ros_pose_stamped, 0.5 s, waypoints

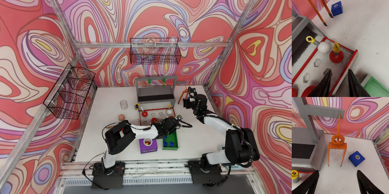R 430 -267 178, 90 4 -44, 9 -99 10, 73. L 275 -120 96, 65 -45 -61, -73 -60 -34, 34. Camera -140 69 891, 64 -1 -77, -2 -100 -1
right_pose: {position: {x: 0.4299, y: -0.2672, z: 0.1780}, orientation: {x: 0.846, y: 0.064, z: 0.529, w: 0.018}}
right_gripper: {position: 0.0729}
left_pose: {position: {x: 0.2747, y: -0.1205, z: 0.0965}, orientation: {x: 0.778, y: -0.448, z: 0.439, w: 0.036}}
left_gripper: {position: 0.0345}

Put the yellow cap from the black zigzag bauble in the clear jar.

right_pose: {position: {x: 0.4297, y: -0.2673, z: 0.1776}, orientation: {x: 0.847, y: 0.063, z: 0.528, w: 0.018}}
right_gripper: {position: 0.0741}
left_pose: {position: {x: 0.2913, y: -0.1401, z: 0.1108}, orientation: {x: 0.762, y: -0.474, z: 0.441, w: 0.029}}
left_gripper: {position: 0.0357}
